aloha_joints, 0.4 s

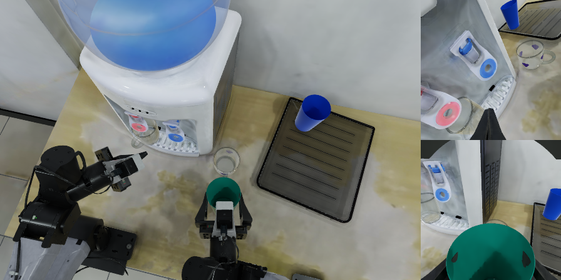R joints 89 92 39 17 75 34, 162 6 146, 97 20 -17, 20 -98 3, 76. L joints 1 24 21 -25 38 47, 213 219 169, 71 -59 -39, -70 -56 -44, 0. Camera 58 14 806, 34 8 -94, 22 -97 0
[0.024, 0.420, 0.367, -0.445, 0.658, 0.824, 0.00, 1.561, 1.609, 0.682, 0.292, 1.308, 0.595, 0.82]

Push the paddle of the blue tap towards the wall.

[0.029, 0.416, 0.376, -0.486, 0.695, 0.842, 0.00, 1.480, 1.411, 0.553, 0.211, 1.405, 0.646, 0.59]
